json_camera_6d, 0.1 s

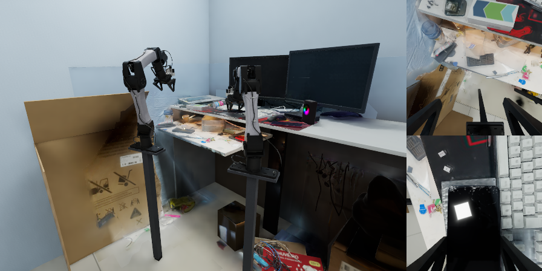R 193 -164 1329, -13 76 64, 91 -17 39, 77. L -233 -300 1371, 23 70 68, 87 16 -47, 92. Camera 450, -2 -95 -31
{"right": {"position": [0.193, -0.164, 1.329], "rotation": [-0.405, -0.629, 0.664, 0.905, -0.171, 0.389], "gripper": 0.077}, "left": {"position": [-0.233, -0.300, 1.371], "rotation": [0.439, -0.697, 0.567, 0.867, 0.164, -0.470], "gripper": 0.092}}

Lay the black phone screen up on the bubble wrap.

{"right": {"position": [0.183, -0.158, 1.338], "rotation": [-0.433, -0.658, 0.616, 0.879, -0.158, 0.449], "gripper": 0.036}, "left": {"position": [-0.233, -0.300, 1.371], "rotation": [0.439, -0.697, 0.567, 0.867, 0.164, -0.471], "gripper": 0.092}}
